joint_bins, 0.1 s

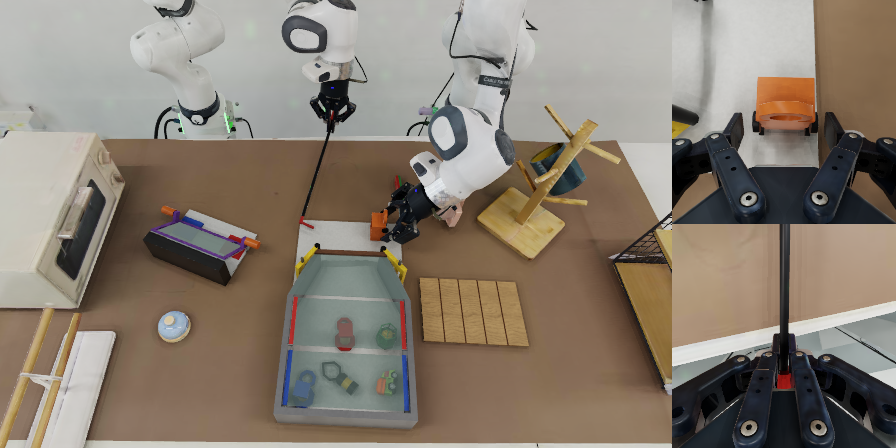R joints 36 -11 40 -149 -6 140 93, 122 -7 40, 14 -7 -99, -20 -98 4, 9. L joints -44 7 17 -133 -58 138 116, 470 123 40, -3 -57 -82, -100 5 1, 72. Camera 1060 -9 886, -58 1 -82, 1 100 1

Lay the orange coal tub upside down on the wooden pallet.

128 128 128 128 128 128 128 0 128 128 128 128 128 128 128 210
